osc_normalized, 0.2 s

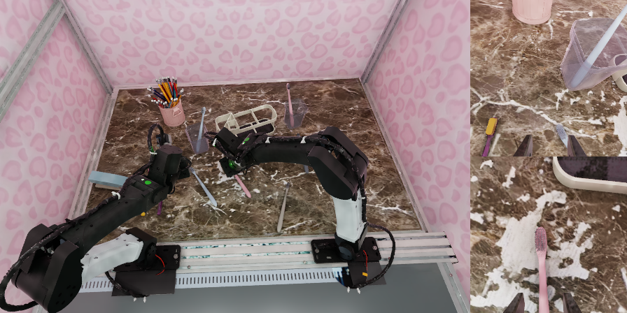R 295 31 37, 36 18 -91, 44 -90 0, 31. L 284 213 108, 78 -2 -62, 10 -98 16, 28. Camera -176 21 847, 53 0 -85, -4 -100 -2

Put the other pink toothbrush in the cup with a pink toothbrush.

[0.003, 0.000, -0.036, 0.000, 0.000, 0.000, 0.32, 0.000, 0.000, 0.000, 0.000, 0.000, 0.000, 0.38]
